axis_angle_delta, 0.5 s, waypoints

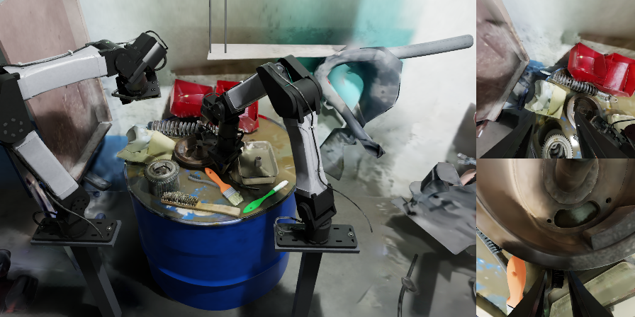R 263 -60 19, 7 10 -99, 82 -58 -1, 32. L 307 169 250, 70 14 -70, 27 -96 8, 59. Camera -614 -133 790, 77 3 -64, 3 -100 0

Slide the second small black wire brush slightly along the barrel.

right position: 0.1 -0.1 0.0; rotation: -0.45 -0.04 -0.89 0.6; gripper: 1.6
left position: 0.0 0.0 0.0; rotation: -0.45 -0.89 0.03 0.5; gripper: 6.0
